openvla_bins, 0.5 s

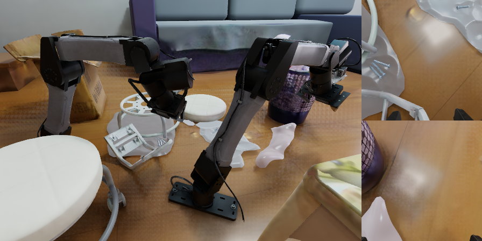R 533 -65 701, 53 51 67, 51 44 -74, 92. L -20 -13 612, 30 51 81, 85 25 -47, 49. Camera 488, 0 -86 -50

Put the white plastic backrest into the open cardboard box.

128 128 128 128 128 128 254 115 157 95 134 138 143 133
